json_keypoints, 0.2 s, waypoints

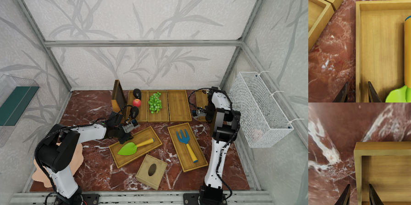R 451 -422 19, -1 -13 -99, 100 -10 0, 29. L 341 77 22, 28 -48 -83, -87 -50 0, 29. Camera -122 -61 886, 64 0 -77, -1 -100 0
{"right": {"points": [452.3, -406.3, 138.2, 426.5, -419.6, 19.3, 474.9, -424.2, 19.2]}, "left": {"points": [307.5, 134.9, 122.1, 319.6, 65.0, 22.3, 362.1, 89.2, 22.5]}}

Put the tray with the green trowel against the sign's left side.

{"right": {"points": [451.4, -405.9, 137.9, 424.7, -418.4, 19.1, 472.4, -422.8, 18.5]}, "left": {"points": [307.5, 134.9, 122.1, 320.0, 65.3, 22.3, 361.6, 89.0, 22.5]}}
